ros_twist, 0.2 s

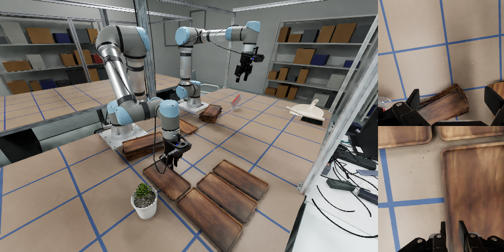R 523 -354 57, 1 0 -100, -7 -100 0, 22. L 505 267 354, -6 -4 -100, -12 -99 5, 87. Camera 958 -691 592, -61 62 -50, 72 70 0

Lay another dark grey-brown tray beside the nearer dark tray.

right_twist: {linear: {x: -0.079, y: -0.034, z: 0.088}, angular: {x: 0.01, y: -0.01, z: -0.75}}
right_gripper: {position: 0.022}
left_twist: {linear: {x: 0.000, y: 0.000, z: 0.000}, angular: {x: 0.00, y: 0.00, z: 0.00}}
left_gripper: {position: 0.088}
